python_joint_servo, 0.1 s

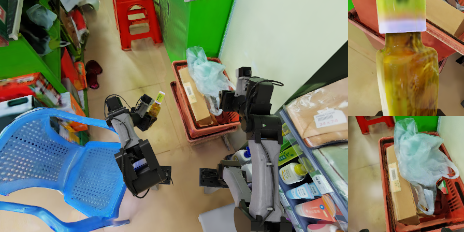R joints 1 47 67 -56 -9 2, 246 -136 304, 80 18 -58, 13 -98 -12, 63. L joints 31 66 37 -46 48 58, 236 170 105, 52 -55 -65, -61 -78 17, 42. Camera -162 46 881, 47 2 -88, 6 -100 1
right.servo_j([0.012, 0.815, 1.172, -0.972, -0.158, 0.026])
right.gripper.move(0.063)
left.servo_j([0.540, 1.153, 0.652, -0.807, 0.844, 1.015])
left.gripper.move(0.042)

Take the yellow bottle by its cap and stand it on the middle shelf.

right.servo_j([0.078, 0.681, 1.031, -0.728, -0.202, 0.112])
right.gripper.move(0.062)
left.servo_j([0.266, 1.078, 0.607, -0.340, 0.979, 0.599])
left.gripper.move(0.000)
